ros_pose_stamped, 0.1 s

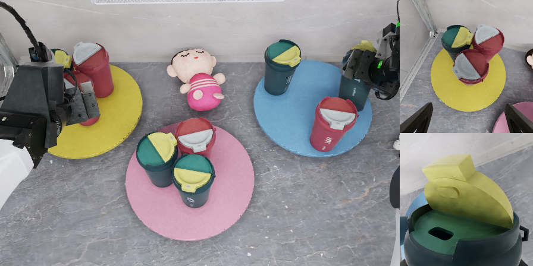R 599 -362 120, 54 20 -82, -22 -91 -36, 77. L 445 289 236, 72 19 -67, 27 -96 1, 93. Camera -4 -6 866, 51 3 -86, 1 -100 -2
right_pose: {position: {x: 0.5987, y: -0.3618, z: 0.1198}, orientation: {x: -0.941, y: 0.156, z: -0.262, w: 0.148}}
right_gripper: {position: 0.0773}
left_pose: {position: {x: 0.4448, y: 0.2895, z: 0.2358}, orientation: {x: -0.905, y: -0.125, z: -0.404, w: 0.051}}
left_gripper: {position: 0.0932}

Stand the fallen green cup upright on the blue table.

right_pose: {position: {x: 0.6151, y: -0.3628, z: 0.1800}, orientation: {x: -0.908, y: 0.140, z: -0.353, w: 0.179}}
right_gripper: {position: 0.0538}
left_gripper: {position: 0.0934}
